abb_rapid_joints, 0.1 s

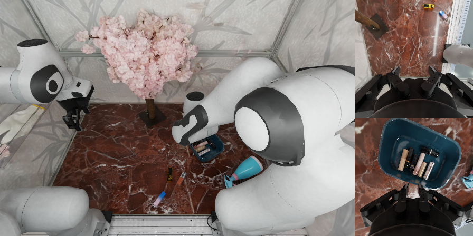R joints 1 -1 23 -156 0 155 21, 368 -143 100, 0 0 -100, -67 -75 0, 27. L joints 1 -41 0 -152 1 112 44, 333 311 329, 1 2 -100, -100 -2 -1, 85. Camera -117 -76 872, 65 0 -76, 0 -100 -1
T_ROB_R: MoveAbsJ [1.5,-0.5,22.5,-155.9,0.1,155.5,20.7], vmax, fine, tool0;
T_ROB_R: g_MoveTo 26.7;
T_ROB_L: MoveAbsJ [0.8,-40.7,-0.5,-152.4,0.6,111.9,44.0], vmax, fine, tool0;
T_ROB_L: g_MoveTo 85.0;

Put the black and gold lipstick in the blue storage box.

T_ROB_R: MoveAbsJ [4.1,-2.5,24.6,-158.7,2.3,156.5,16.3], vmax, fine, tool0;
T_ROB_R: g_MoveTo 31.6;
